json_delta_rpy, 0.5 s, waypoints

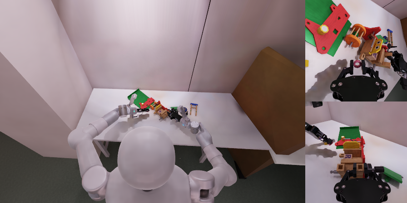R 604 -131 80, 70 69 -22, 70 -71 -1, 18. L 619 61 74, 48 -63 -61, -18 -75 63, 20. Camera -122 -31 1109, 63 4 -78, 4 -100 -1

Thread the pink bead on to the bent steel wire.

{"right": {"position": {"x": 0.0, "y": -0.3, "z": -0.2}, "grip": 0.05}, "left": {"position": {"x": 3.6, "y": -8.5, "z": 4.4}, "rotation": {"roll": -18.3, "pitch": 1.2, "yaw": 11.8}, "grip": 0.11}}
